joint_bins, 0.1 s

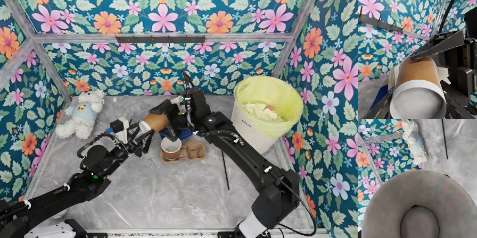R joints 33 90 89 -30 -32 82, 341 13 308, 32 83 -47, -34 -36 -87, 90. L joints -37 70 33 48 5 -16, 313 54 303, 73 -66 17, -68 -69 25, 65. Camera -113 -57 895, 62 -1 -78, -1 -100 0

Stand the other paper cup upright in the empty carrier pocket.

128 128 128 128 128 128 254 128 128 128 128 128 128 180
